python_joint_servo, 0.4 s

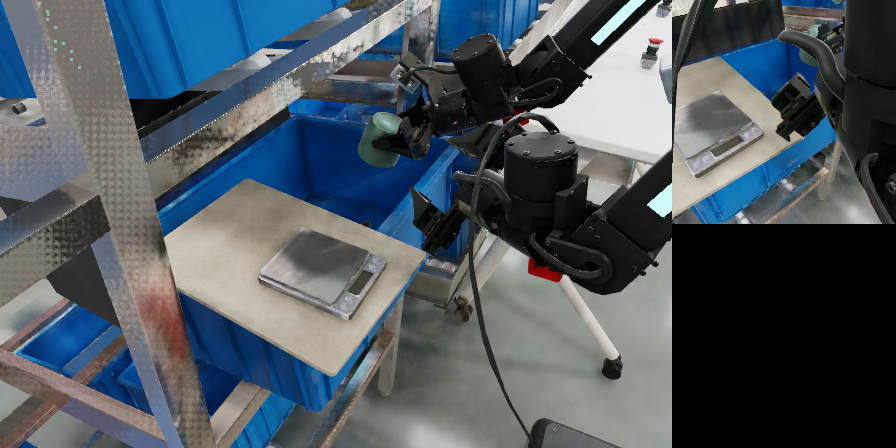R joints 25 120 63 26 16 10, 507 -61 192, 87 10 -48, -12 99 -1, 67. L joints -14 95 25 58 21 140, 380 87 252, 80 -57 -19, -30 -65 69, 69. Camera 210 635 610, 38 -68 -62, -87 -49 0
right.servo_j([0.438, 2.087, 1.101, 0.445, 0.275, 0.170])
right.gripper.move(0.067)
left.servo_j([-0.249, 1.666, 0.429, 1.015, 0.364, 2.435])
left.gripper.move(0.069)

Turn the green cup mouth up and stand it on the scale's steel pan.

right.servo_j([0.467, 1.836, 0.956, 0.349, 0.200, 0.130])
right.gripper.move(0.060)
left.servo_j([-0.246, 1.737, 0.433, 1.134, 0.469, 2.606])
left.gripper.move(0.073)
